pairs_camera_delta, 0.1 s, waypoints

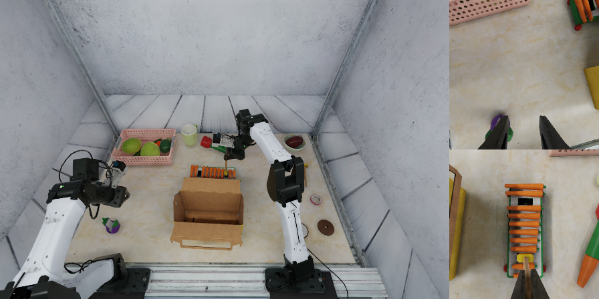R 8 35 923, -55 55 63, 2 -74 67, 7. L -371 165 768, 12 22 97, 97 19 -17, 34. Camera 875, 1 -66 -75

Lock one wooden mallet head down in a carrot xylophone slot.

R: position x=+0 y=+2 z=+1 rotation rx=+0.1 ry=+0.2 rz=+0.2 grip=-7 | L: position x=+1 y=+0 z=+1 rotation rx=-0.1 ry=+0.1 rz=-0.2 grip=+1
